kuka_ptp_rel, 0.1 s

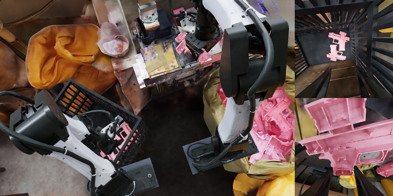R joints -8 108 87 -78 -1 -30, 312 -213 50, -14 4 -99, 35 -93 -9, 47. L joints 23 123 24 7 13 80, 185 209 -199, 7 -20 -98, -84 -54 5, 55. Camera -10 0 694, 34 1 -94, -30 -94 -12

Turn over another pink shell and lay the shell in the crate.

R: PTP_REL {A1 -0.31, A2 -2.51, A3 -2.54, A4 2.04, A5 -1.93, A6 -2.30}
R: GRIP(32.1)
L: PTP_REL {A1 0.00, A2 -5.01, A3 0.21, A4 -5.44, A5 -0.11, A6 0.29}
L: GRIP(54.1)
